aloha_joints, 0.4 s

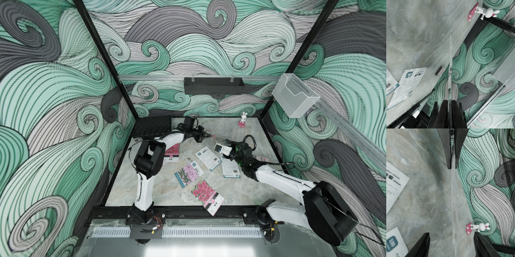R joints 27 77 33 18 9 -59, 358 -147 150, 86 27 -43, 50 -30 81, 51. L joints -27 121 89 -7 47 -86, 428 -50 146, 14 -89 -43, 52 -31 80, 3. Camera -54 60 795, 64 0 -77, 0 -100 0
[-0.465, 2.116, 1.545, -0.122, 0.824, -1.504, 0.03, 0.465, 1.344, 0.569, 0.317, 0.150, -1.028, 0.56]

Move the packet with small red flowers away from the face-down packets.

[-0.465, 2.116, 1.545, -0.122, 0.824, -1.504, 0.00, 0.465, 1.349, 0.574, 0.317, 0.150, -1.028, 0.51]
